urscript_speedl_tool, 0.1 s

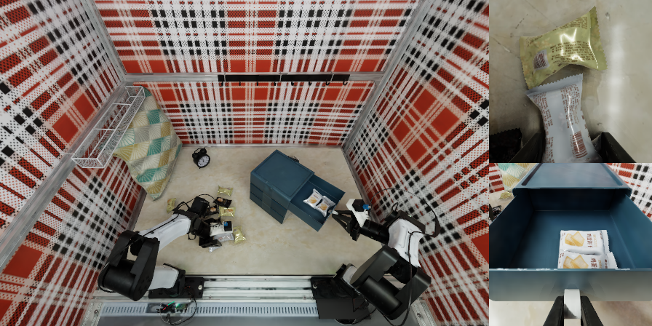R 350 708 332, -69 37 62, 67 0 75, 13. L -112 873 304, 50 86 1, 6 -2 -100, 52. Camera 895, 0 77 64, 100 0 0

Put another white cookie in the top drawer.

speedl(in_tool([0.000, 0.000, 0.000, 0.00, 0.00, 0.00]), a=5) # right
rq_move(255) # right
speedl(in_tool([-0.002, 0.002, 0.002, -0.02, 0.03, -0.02]), a=5) # left
rq_move(119) # left
